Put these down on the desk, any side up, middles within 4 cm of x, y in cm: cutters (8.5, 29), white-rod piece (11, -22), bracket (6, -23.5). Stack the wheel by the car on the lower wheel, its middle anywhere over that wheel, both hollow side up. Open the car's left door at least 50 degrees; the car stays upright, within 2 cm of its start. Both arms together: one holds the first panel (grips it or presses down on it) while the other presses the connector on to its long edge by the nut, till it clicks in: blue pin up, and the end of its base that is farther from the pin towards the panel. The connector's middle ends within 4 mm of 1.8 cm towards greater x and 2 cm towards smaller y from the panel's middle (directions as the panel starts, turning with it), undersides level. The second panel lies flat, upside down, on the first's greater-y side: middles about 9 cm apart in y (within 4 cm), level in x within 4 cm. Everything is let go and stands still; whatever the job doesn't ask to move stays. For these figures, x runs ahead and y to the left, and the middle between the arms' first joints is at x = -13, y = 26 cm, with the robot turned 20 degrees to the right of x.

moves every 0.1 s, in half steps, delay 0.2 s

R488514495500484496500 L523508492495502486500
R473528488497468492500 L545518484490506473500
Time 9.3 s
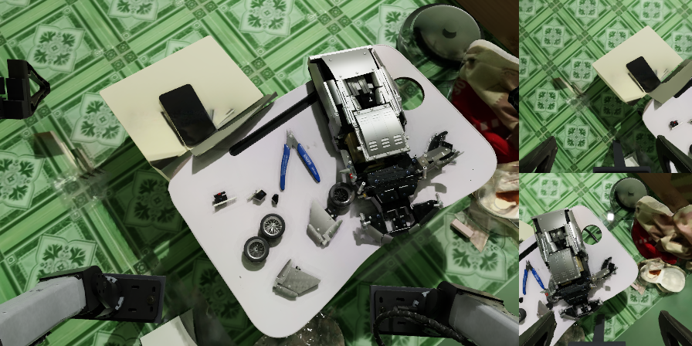C575 R587606301502587549600502494093 L418605309502588547600501492093

R462538481497454488500 L568528478485508459500
R454532482501446486500 L580532473482510449500
R450530482503442486500 L590530472481510445500
R451530484503440488500 L596524470483512443500
R451532484501440488500 L598520470483512443500
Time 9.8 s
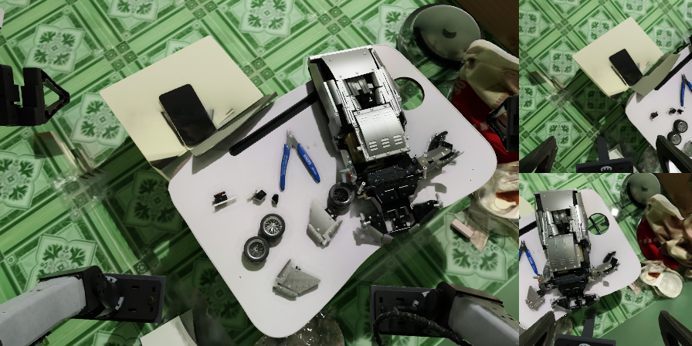C575 R582614298497589545598495517093 L427611306521590538598481490093

R451532486501440488500 L598516468485512441500
R451534484501440488500 L598512468485510441500
R450534482501440488500 L598510470487510441500
R452534480501440488500 L596506476489510441500
R450534480501440488500 L595506478489510441500
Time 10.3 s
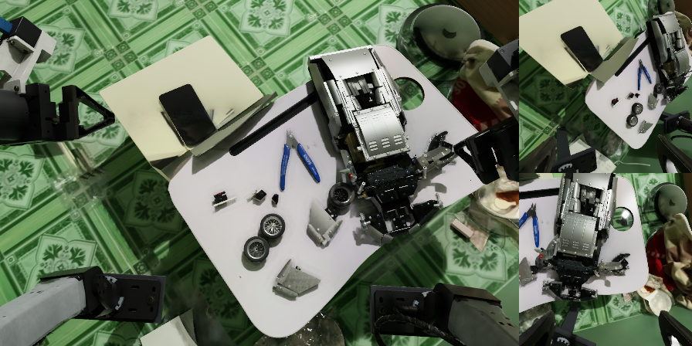C575 R575622295490591540588489547093 L441617300548584525588453490093

R452534480501442488487 L595504480489510441500
R452536480499442490487 L595502480491510439500
R454536480499442488493 L593498480491510439500
R454536480499442488500 L591494480491508439500
R454536478499442488500 L589492483491508439500
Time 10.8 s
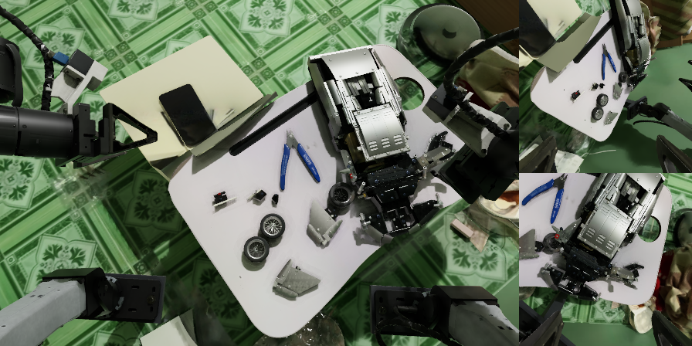C575 R566630291485593534565484574081 L457624294574567512567427493093

R458536477499444488500 L589492483491508439500
R460538477499444488500 L585488487491508439500
R462538477499444486500 L581484489493510440500
R462540477499444486500 L570478494495508444500
R464540477497444484500 L562472497498508450500
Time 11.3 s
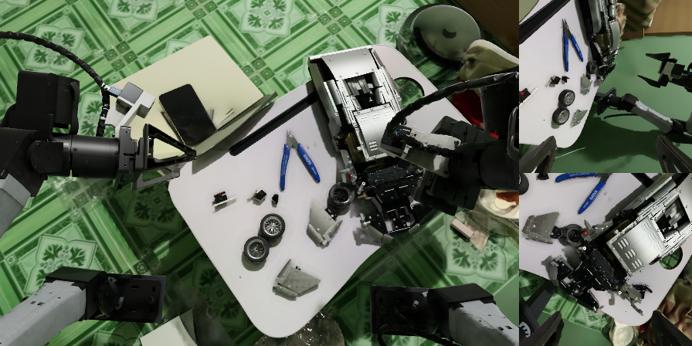C575 R557639287480595525530482594081 L474631288592539502539408503093

R464544477497444484500 L552466500500508454500
R464544479495446484500 L548462500502508458500
R466546477495446484500 L544460498505508461500
R466544479495446482500 L542462497505508465500
R466544477495446482500 L538462497507508467500
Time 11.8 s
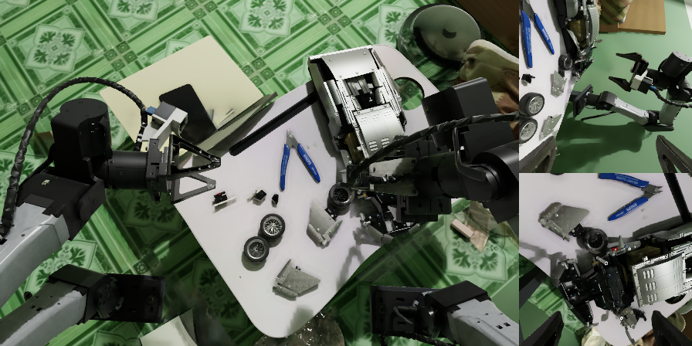C575 R548647284481597517494482598081 L483634286599517498517402511093

R468544475495446482500 L534462495509508469500
R470546474495446484500 L522460496512506475500
R470546474495446482500 L512458497516502481500
R470546476495444482500 L504458500517500487500
R468544477495444482500 L504470498513500491500
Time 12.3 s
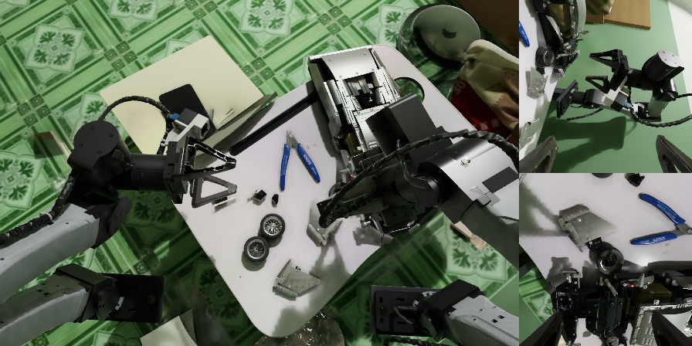C575 R540655281486599509459486590081 L488634286600503494504401514093

R470544476495446482500 L504482496510500495500
R474542476495448484500 L502486496508502495500
R486532479495462486500 L502490496506502498500
R490528481495466488500 L500492498
R492524481495470488500
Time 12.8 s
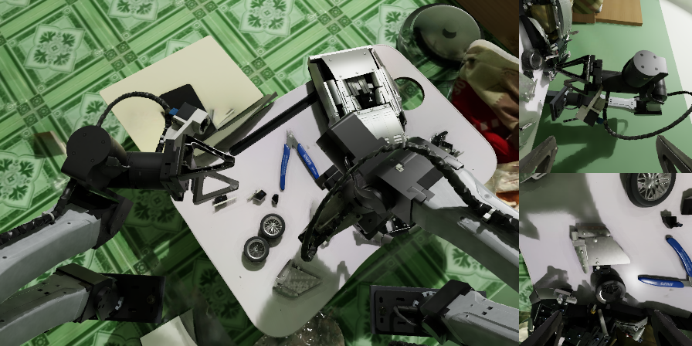C575 R532663278492600504431492572081 L489630286600500494501400510093

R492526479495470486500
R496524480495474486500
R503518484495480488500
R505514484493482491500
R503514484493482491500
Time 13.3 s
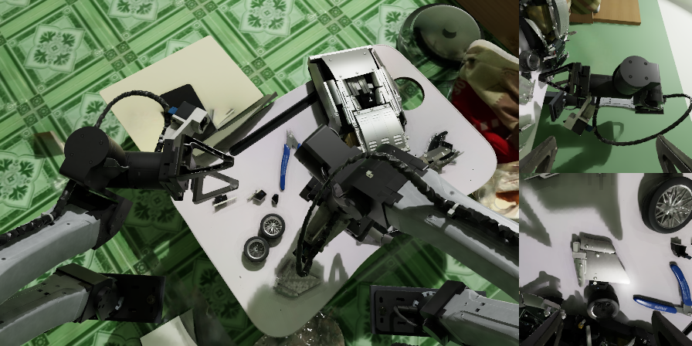C575 R529667277495600503421494561081 L489630285600500494501400509093

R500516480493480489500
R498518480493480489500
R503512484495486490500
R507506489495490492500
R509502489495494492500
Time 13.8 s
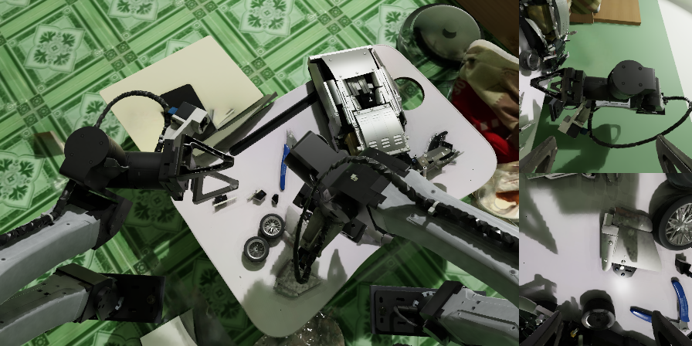C575 R527670275498600501415497553081 L489630285600500494501400509093

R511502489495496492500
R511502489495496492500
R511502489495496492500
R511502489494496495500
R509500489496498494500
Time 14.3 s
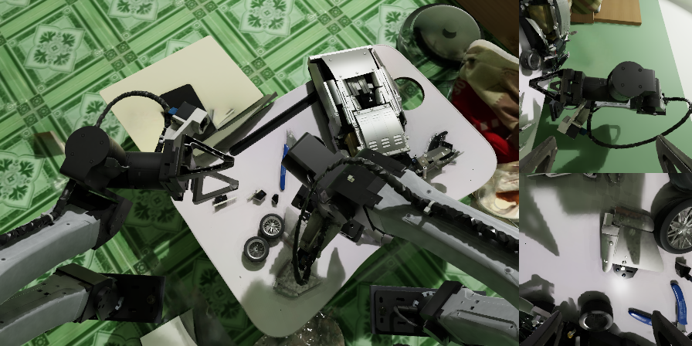C575 R527670275498600502414498552081 L489630285600500494501400509093

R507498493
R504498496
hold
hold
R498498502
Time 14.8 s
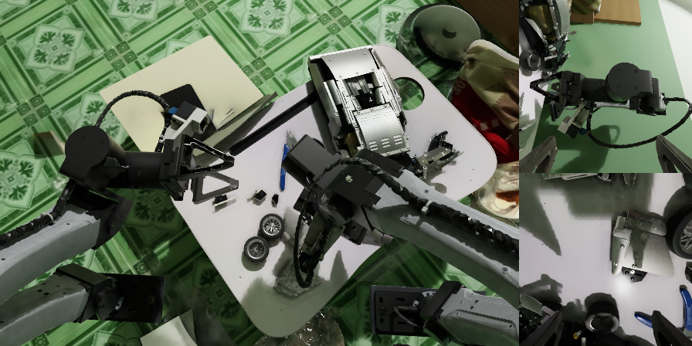C575 R528670274501600500414501551080 L489630285600500494501400509093

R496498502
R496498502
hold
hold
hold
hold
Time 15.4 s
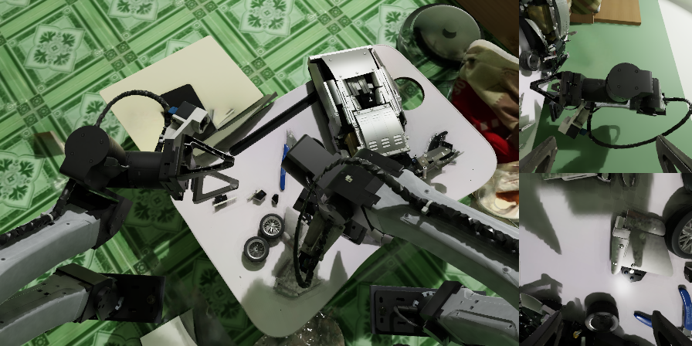C575 R528670274501600500414501550080 L489630286600500494501400509093

R476500502500508500500
R454500502500514500500
R436502503500522502500
R436506503500526502500
R456506504500524502500
R476516502500518502500
R492524503500512502500
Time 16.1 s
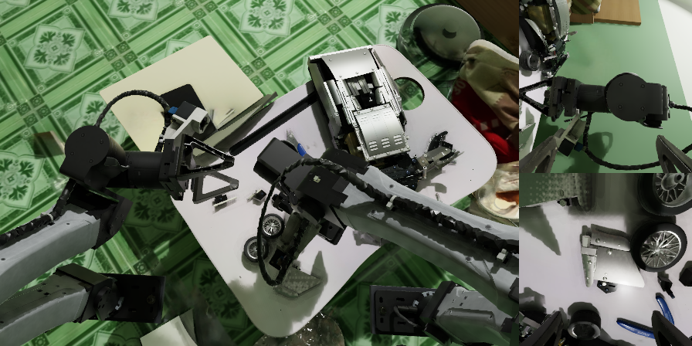C575 R518670274501600499417501556080 L489630286600500494501400509093

R496534502500508502500
R500540500
R502536498
R502530498
R500528500
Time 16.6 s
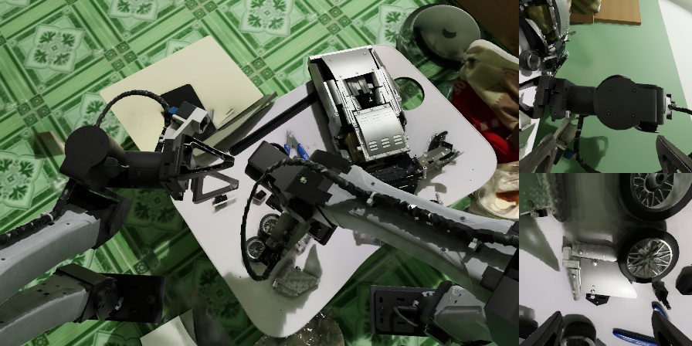C575 R517675275501600499420501559080 L489630285600500494501400509093

R502528498
R504524498
R504524496
R504526496
R506528496
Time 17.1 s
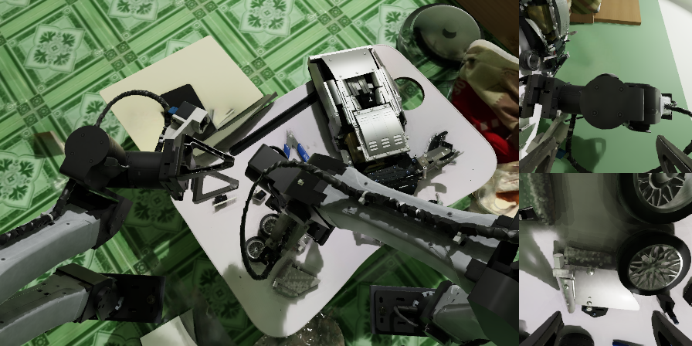C575 R516678275501600500420500560080 L489630285600500494501400509093

R506522496
R504516496
R504512498
R504512496
R506512496
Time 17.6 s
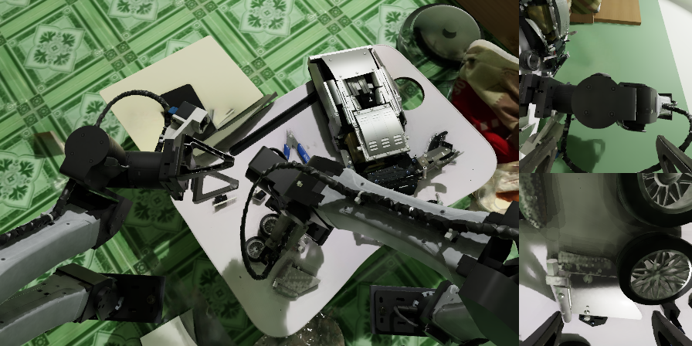C575 R516680275500600500420500560080 L489630285600500494501400509093

R506512496
R506510496498502500495
R502506498498502500495
R500502498498502500492
R500500500500502500492
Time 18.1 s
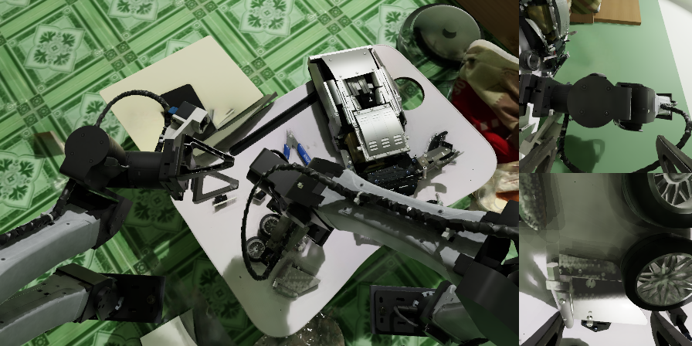C575 R517681275501600500420501560076 L489630285600500494501400509093

R500498500500500500492
R500498500500500500492
R500498500500500500495
R500498500500500500495
R500498500500500500506
